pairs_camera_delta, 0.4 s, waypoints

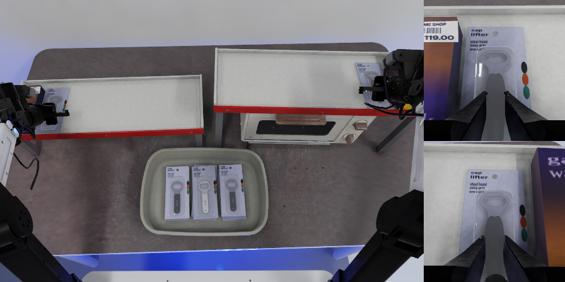R 439 -140 785, 0 -24 97, 100 2 1, 18. L -477 -87 879, -3 -24 97, 100 -3 2, 18. Camera 873, 0 -48 -88

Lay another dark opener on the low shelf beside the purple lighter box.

R: position x=+0 y=+3 z=-4 rotation rx=-0.6 ry=+0.1 rz=+0.7 grip=+15 | L: position x=+0 y=+6 z=-1 rotation rx=-1.9 ry=+0.5 rz=-0.1 grip=+15
